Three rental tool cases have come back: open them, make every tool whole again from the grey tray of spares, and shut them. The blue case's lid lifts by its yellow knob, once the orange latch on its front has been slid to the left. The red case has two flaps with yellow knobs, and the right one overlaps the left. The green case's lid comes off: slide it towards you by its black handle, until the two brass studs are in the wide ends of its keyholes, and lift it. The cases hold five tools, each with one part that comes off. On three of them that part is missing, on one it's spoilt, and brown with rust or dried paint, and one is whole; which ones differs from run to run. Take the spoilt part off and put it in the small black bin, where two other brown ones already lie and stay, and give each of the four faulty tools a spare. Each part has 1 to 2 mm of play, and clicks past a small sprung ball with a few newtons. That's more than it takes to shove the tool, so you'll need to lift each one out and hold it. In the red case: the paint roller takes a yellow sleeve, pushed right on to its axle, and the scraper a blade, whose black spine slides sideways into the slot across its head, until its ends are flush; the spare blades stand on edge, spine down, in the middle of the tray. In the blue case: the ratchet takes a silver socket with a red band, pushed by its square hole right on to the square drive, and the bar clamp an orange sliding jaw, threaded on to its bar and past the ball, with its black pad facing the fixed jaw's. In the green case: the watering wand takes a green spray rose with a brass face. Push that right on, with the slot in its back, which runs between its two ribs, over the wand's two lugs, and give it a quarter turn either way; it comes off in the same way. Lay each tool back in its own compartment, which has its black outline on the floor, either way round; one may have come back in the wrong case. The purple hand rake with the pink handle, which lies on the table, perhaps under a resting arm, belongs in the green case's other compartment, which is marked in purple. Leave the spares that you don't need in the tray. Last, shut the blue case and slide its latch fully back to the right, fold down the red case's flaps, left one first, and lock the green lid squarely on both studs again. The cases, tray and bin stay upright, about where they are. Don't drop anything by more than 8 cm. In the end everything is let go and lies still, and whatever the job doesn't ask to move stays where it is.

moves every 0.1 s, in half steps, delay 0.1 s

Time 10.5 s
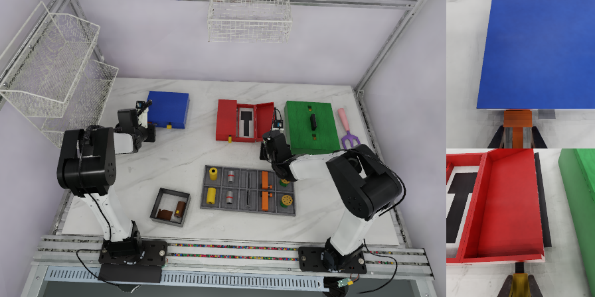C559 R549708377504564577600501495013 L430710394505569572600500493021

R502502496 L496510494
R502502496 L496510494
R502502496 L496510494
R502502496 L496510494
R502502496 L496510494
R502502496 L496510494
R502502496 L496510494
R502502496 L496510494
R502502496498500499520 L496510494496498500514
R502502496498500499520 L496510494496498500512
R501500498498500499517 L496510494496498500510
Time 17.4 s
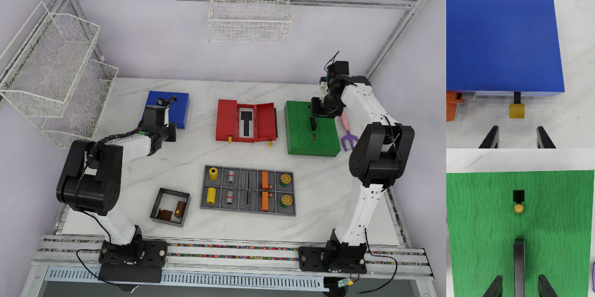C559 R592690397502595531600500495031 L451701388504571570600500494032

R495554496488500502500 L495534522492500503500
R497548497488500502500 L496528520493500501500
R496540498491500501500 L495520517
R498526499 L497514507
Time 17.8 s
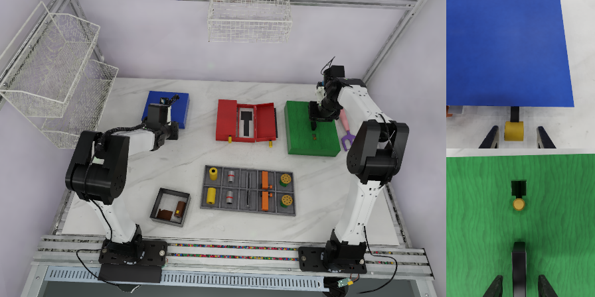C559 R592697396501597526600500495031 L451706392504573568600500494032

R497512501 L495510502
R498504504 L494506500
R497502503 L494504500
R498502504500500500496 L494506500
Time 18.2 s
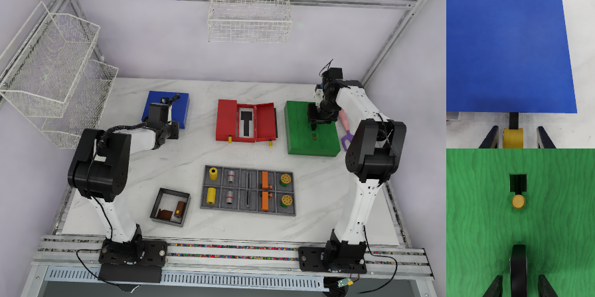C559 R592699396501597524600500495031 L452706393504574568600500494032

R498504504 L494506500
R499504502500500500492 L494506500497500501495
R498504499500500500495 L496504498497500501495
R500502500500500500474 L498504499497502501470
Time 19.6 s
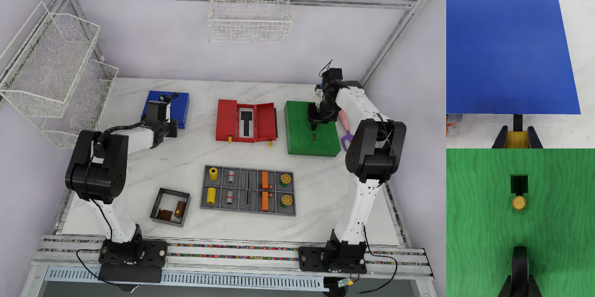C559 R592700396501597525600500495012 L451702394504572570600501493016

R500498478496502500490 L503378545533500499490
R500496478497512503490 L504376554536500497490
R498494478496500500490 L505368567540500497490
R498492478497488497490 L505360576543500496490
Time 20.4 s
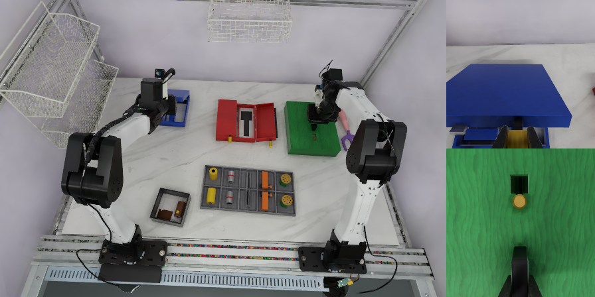C559 R591700396501597525600500495012 L452680407505558581600501493016

R498492478496500500490 L504428580527500498490
R498492478495506502490 L505438578525500497490
R500492478496504500490 L505450578522500498490
R500492478496500500490 L505458578520500498490
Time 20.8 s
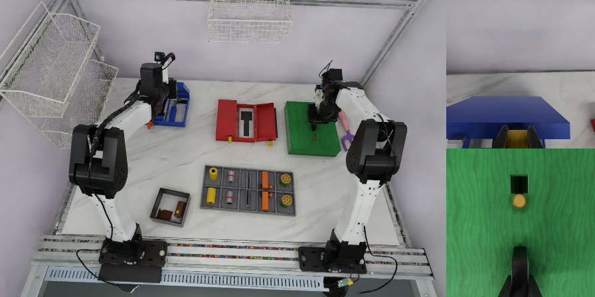C559 R591700396501597525600500495012 L453669420506548588600501493016

R500492478 L506466580519500497490
R498492478 L506474580516500498490
R498492478 L504482580516500498490
R498492478 L505490578514500497490
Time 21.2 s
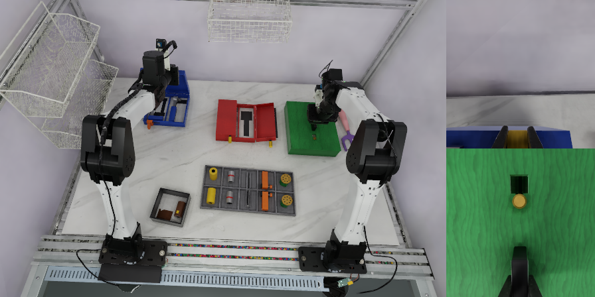C559 R591700396501597525600500495012 L454665434506540591600501493016

R500492480 L505498576514500497490
R500492485 L505504576513500499490
R498492488 L503510571512500498490
R499492491 L503514560512500498490
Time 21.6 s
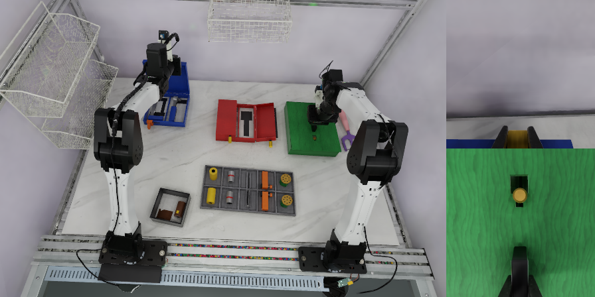C559 R591700394501597525600500495012 L454665447506534594600501493016

R499492491 L502514548509500499490
R501492492 L503512529
R499492491 L501514524
R499492491 L500514522503500499490
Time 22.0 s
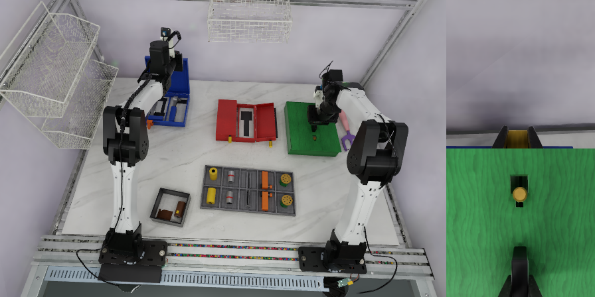C559 R591700394501597525600500495012 L455666454506530595600501493016

R499492493 L502516522
R500494494 L500516520503500499490
R500494494 L501518518
R500494494 L501518518
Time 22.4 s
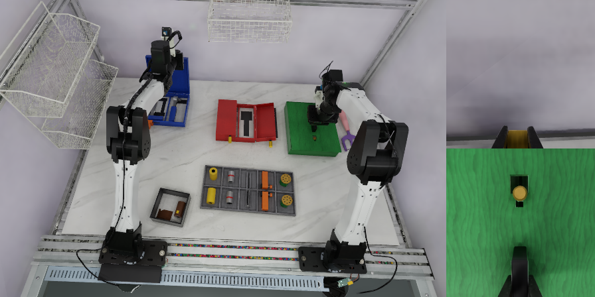C559 R591700394501597525600500495012 L455667457506528596600501493016

R500494496 L500518520503500499490
R499494497 L500518515
R500494504 L499516508
R500494506 L498514504
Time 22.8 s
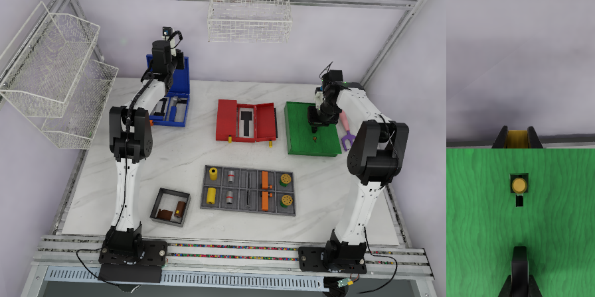C559 R591699392501598522600500495012 L455668460506527596600501493016

R501496513 L499512502
R500506515 L499512502
R500508515 L499514502
R500508515 L499512502
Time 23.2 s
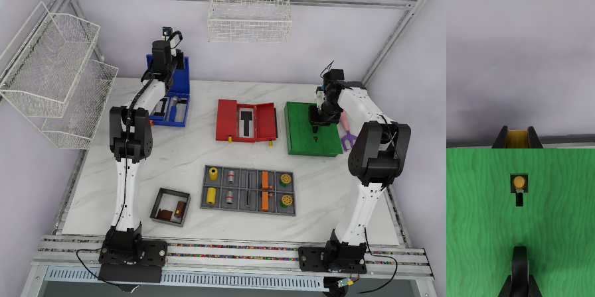C559 R591698391501598522600500495012 L455668460506527596600501493016

R500508515 L499512502
R501508513 L500512500
R499508513 L500510500
R499508513 L498510499
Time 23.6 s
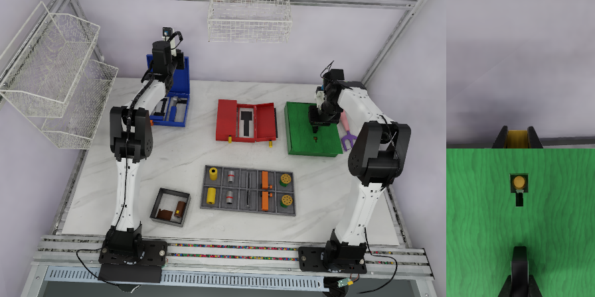C559 R591698391501598522600500495012 L455668460506525596600501493016

R499508513 L500510500
R502508512 L498510499
R502508512 L498510499
R500506511 L501510498
R501502509 L501510498
R500498506 L501510498
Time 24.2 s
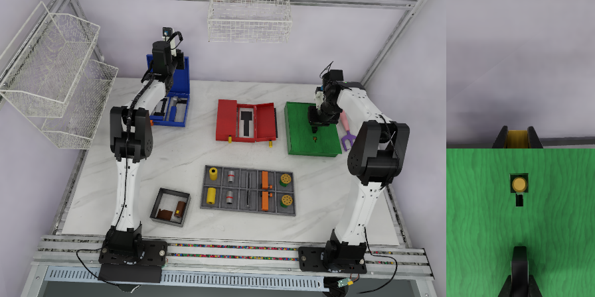C559 R591699392501597522600500495012 L455668460506525597600501493016

R500496504 L498510499
R500496504 L501508498
R501496503 L501510498
R501496503 L498508499
R500496504 L501508498
R500496504 L501508498
R501496503 L501508498
R501496503 L500508500
R501498503 L500508500
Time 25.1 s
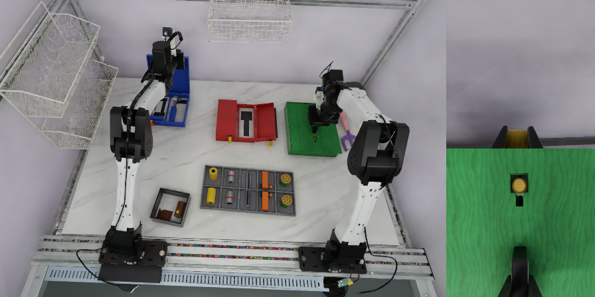C559 R591699392501597522600500495012 L455668460506525597600501493016

R501498503 L500508500
R502490501 L501508498498500499517
R503484499504500500490 L500508500498500499517
R501456498511500500490 L500500480496500500515
R501430498518500499490 L500476463498500499500
R506416474525498497490 L510470435496496498500
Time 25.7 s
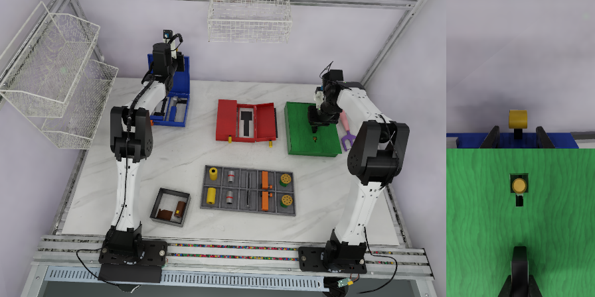C559 R591699392501597523600500495012 L455672459507528596600501493031

R512406451533498494490 L521470418492494499500
R513424447526498496490 L523456434499494497500
R515458437518498494490 L535412447514494497500
R516492431513498495490 L546376452526496496500
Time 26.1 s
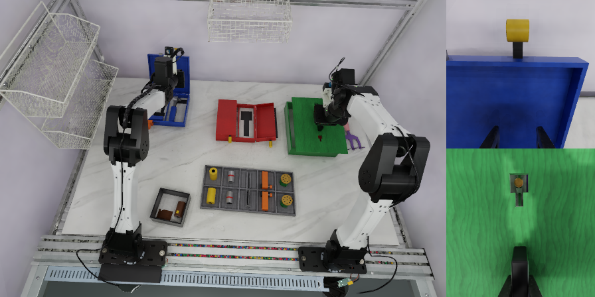C559 R592686387502593536600500496012 L455687446505546589600501494032

R510514435 L535362467530496495500
R507504457 L524356490535494495500
R506488492 L509358510537494494500
R508494464506500496490 L517376490533494494500
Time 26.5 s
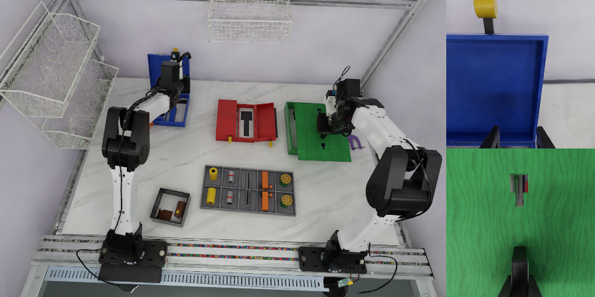C559 R593687380502592539600499496012 L461686440506549587600500493032

R509496458 L517378490532494496500
R509502432502500496490 L529382473528494494500
R509504426 L544378466530496495500
R509516406501498498490 L554384453526496494500
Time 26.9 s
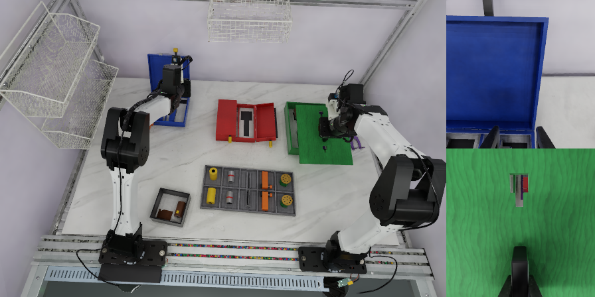C559 R593687376503591541600498497012 L461689436504551586600501495032

R508514423 L544382466528496494500
R508512428503498497490 L541384469529496493500
R507514427505496498490 L539392464527494492500
R504522411505496498490 L543400455525494493500
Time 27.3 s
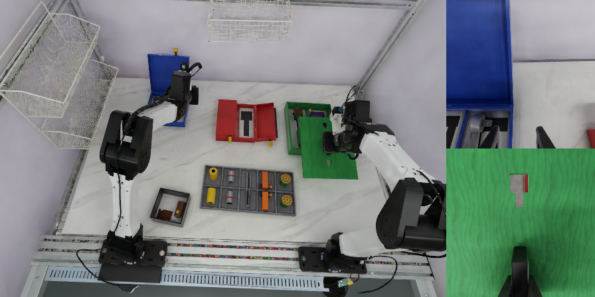C559 R595689361504590542600497497012 L469690426505555584600501494032

R503516430 L540392471527494492500
R502518434504496500490 L545396469527496492500
R502524432506496500490 L544404462525494491500
R503534415504496502490 L545414449523494492500
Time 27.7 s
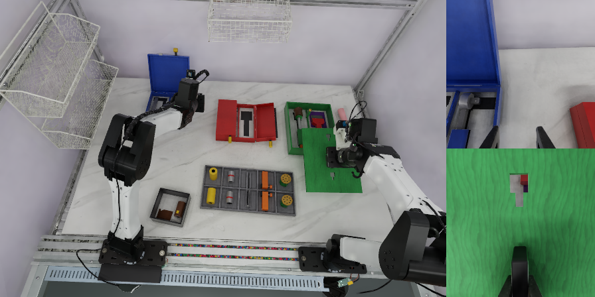C559 R597690350505589546600495497012 L475691417505557582600502493032

R504546417497498501490 L554418449521494491500
R503556430492500503490 L556420449522494490500
R500568437485502505490 L552422452522492490500
R498572454478502506490 L549430451520492489500
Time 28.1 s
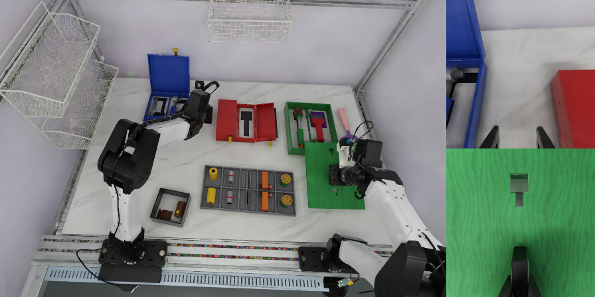C559 R598696337506589546600495496012 L483695406505561579600502492032

R495568470473500508490 L548432453520492489500
R496564483468498509490 L547434455520492489500
R495558485470498509490 L550438453518492488500
R495542491475498507490 L551440454519492486500
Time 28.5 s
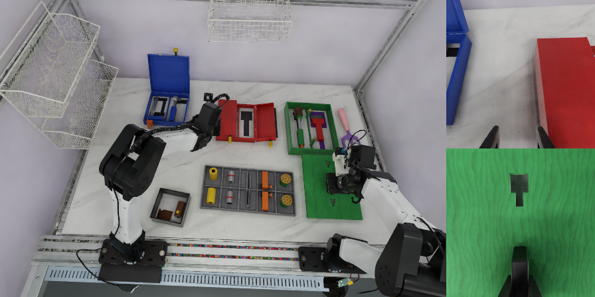C559 R598707333504595532600497496012 L490699395504564577600503492032

R496528498482500506490 L550442453519492486500
R496518498490500504490 L550446453517490485500
R496512494492500503490 L551454450514492486500
R494508489494500504490 L551464450512494488500
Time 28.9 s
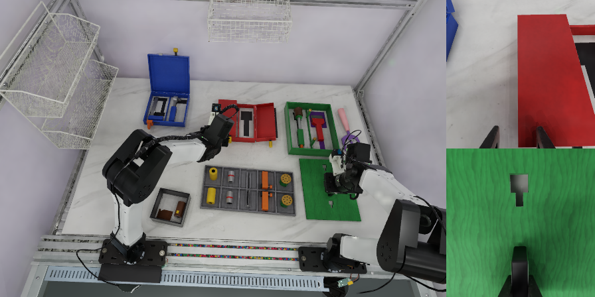C559 R598711333502597525600499496012 L497701385504564576600502493032

R494508489494500504490 L537464463510494491500
R494508489494500504490 L534464471510498491500
R494508489494500504490 L532452485515498489500
R494508489494500504490 L535452489515498489500
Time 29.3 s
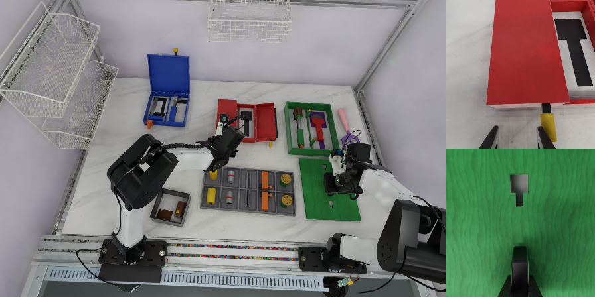C559 R598711333502597525600499496012 L503705376505567574600502491032

R496506490495500502490 L537452489515500489500
R498506490 L540450493515502489500
R498504490 L544450494516504487500
R498504490 L546452493515504485500
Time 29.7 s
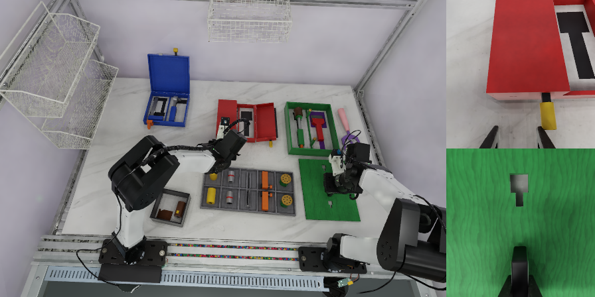C559 R598711333501597525600500497012 L503706374502568574600504493032

R498504490 L551454493515506485500
R499504493 L551456491513508484500
R500502496 L553458492513508484500
L545456497512506486500
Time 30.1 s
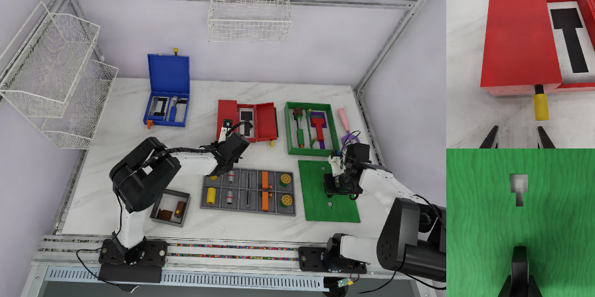C559 R598712332501597523600500497012 L506706371504568573599504491032

L531456509514502486500
L525454513514500486500
L522454514514500486500
L522454514514500486500
L522454514514498486500
L521454513514498486500
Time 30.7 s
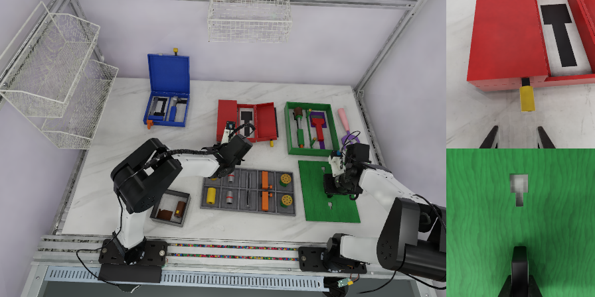C559 R598712332501597523600500497012 L508706370506568573599503489032

L519458512513498490500
L512462512512498492500
L507466509509498493500
L505470509507498494500
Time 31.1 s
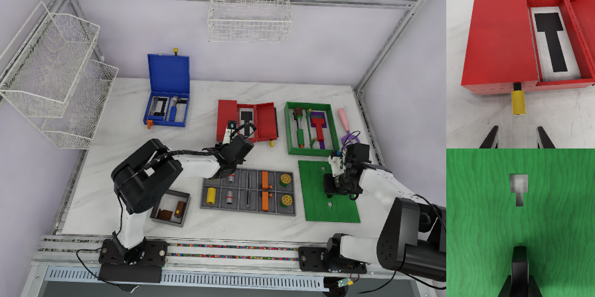C559 R598712332501597523600500497012 L510704371509565575599500489032

L504478506
L500490504
hold
L498504499
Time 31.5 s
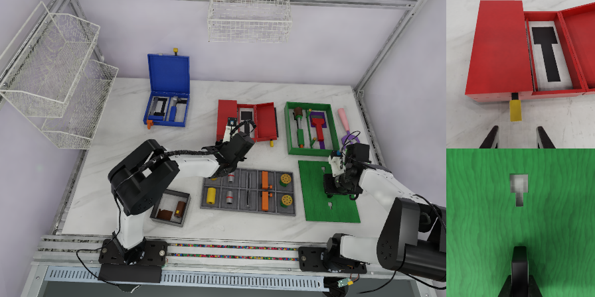C559 R598712332501597523600500497012 L511700372510563577599498489032

L498504499
L498504499
L498504499
L498504499
L498504499
L498504499
L499504497
L499504497
L497512507497496501500
L494520519498492499500
L495528528496492500500
L494544530494492504500
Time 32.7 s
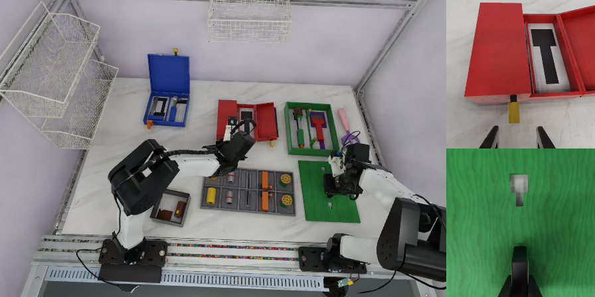C559 R598712332501597523600500497012 L512699373510562578599496490032

L491552527493492506500
L492550520493494506500
L494538510495496507500
L494530508496498505500
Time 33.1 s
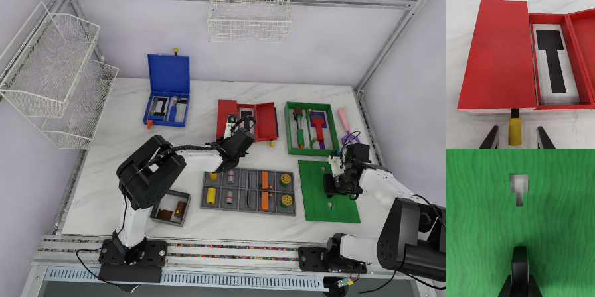C559 R598712332501597523600500497012 L512703377507563577600497493032

L494526504
L492528503496498505500
L492528503496498505500
L492528503496500505500
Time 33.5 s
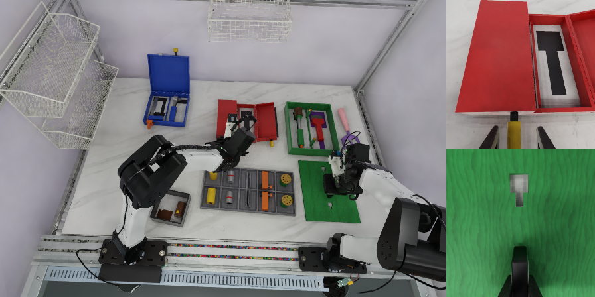C559 R598712332501597523600500496012 L512703377507563577600497494032

L493526501496500505492
L497516501498500504492
L500506500499500502472
L503502499500502500476
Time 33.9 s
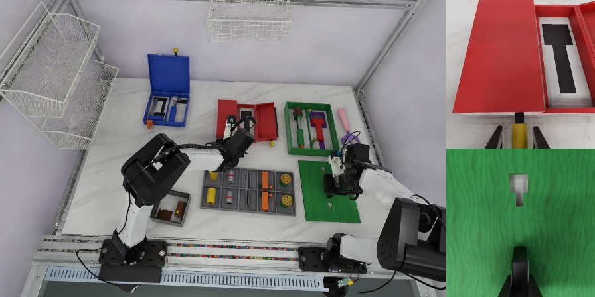C559 R598712332501597523600500496012 L511706378505565576600499495018

L500498500500500500489
L500498500500500500489
L500498500500500500489
L490482498499498502490
L478466495500496506490
L471452497498500506490
L462438497498504504490
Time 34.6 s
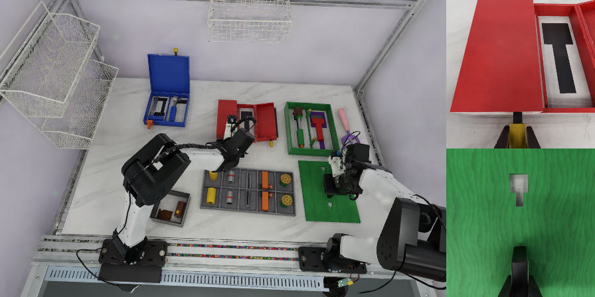C559 R598712332501597523600500496012 L511706378505565576600499495013

L449438498
L440446499
L438462503503504499490
L438470504503504497490
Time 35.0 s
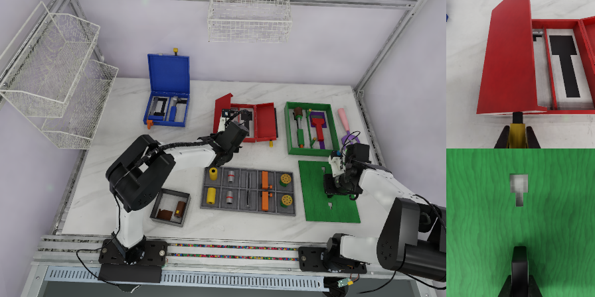C559 R598712332501597523600500496012 L504698378504565576600500494013

L435484505506504496490
L436494508507504499490
L442508509508502497490
L448518511508502497490
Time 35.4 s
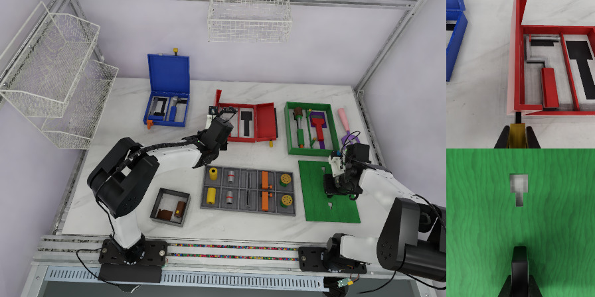C559 R598712332501597523600500496012 L494696379504564576600500494013

L457530510507502494490
L468534509508502492490
L486522507506502490490
L494520504506502492490
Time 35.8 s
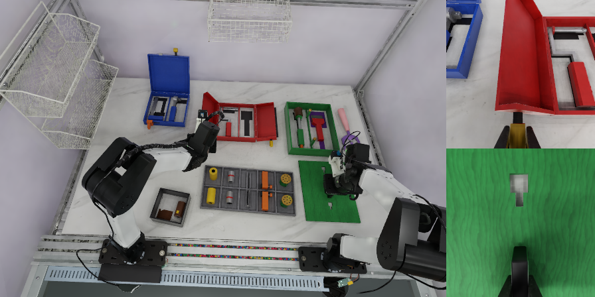C559 R598712332501597523600500496012 L485702380503564577600502495013

L499516502503500493490
L500518500503500493490
L501518498502500494490
L501518498
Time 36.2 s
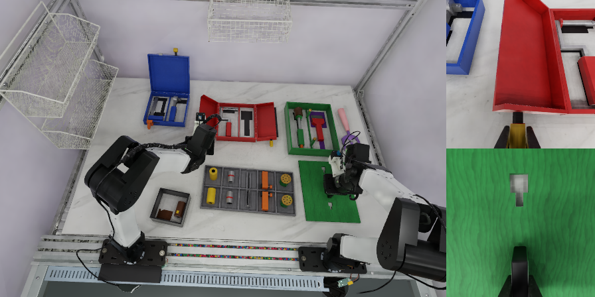C559 R598712332501597523600500496012 L483705380502564577600502496013

L500516496500500496490
L500516496
L498518495
L498518495
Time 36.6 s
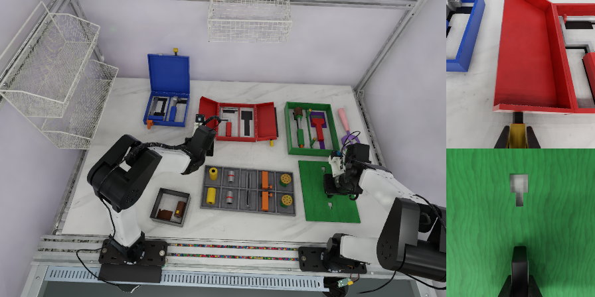C559 R598712332501597523600500496012 L483707379502564577600502496013

L499514493
L500508494
L500506494
L500506494
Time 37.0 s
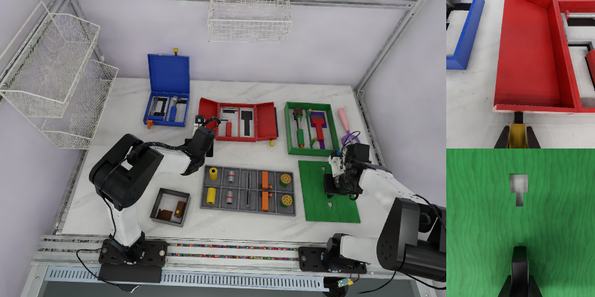C559 R598712332501597523600500496012 L483708379502564577600502496013

L500506494
L500504494
L500504496
L499502497
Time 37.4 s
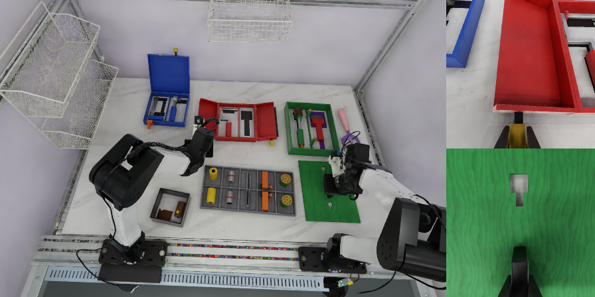C559 R598712332501597523600500496012 L483709379503564577600499496013

hold
hold
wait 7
R500500500500500500525 L499502497497500503521
R500500500500500500525 L499502497497500503520
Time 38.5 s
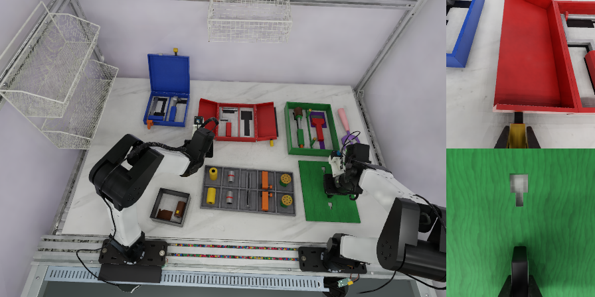C559 R598712332501597523600500496013 L483709379503564577600499496014

R500500500500500500520 L501502498497500501517
L503494503
L504492506
L504492506
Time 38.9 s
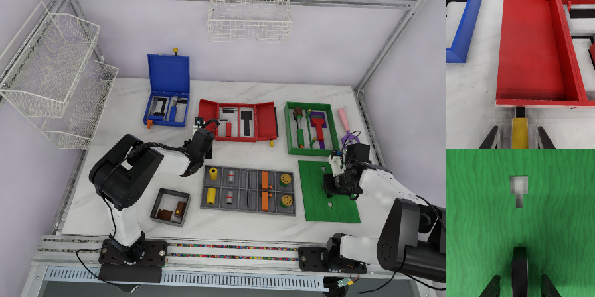C559 R598711332501597524600500496035 L482710378503566575600502495032

R499492497504500500500 L507478488504502495500
R500480500510500498500 L509464469508506492500
R500462500521500496500 L497464445490504487500
R499452497526500494500 L491468429475502483500
R497452501524502495500 L487464432460500477500
R495456507517506496500 L482470430450498475500
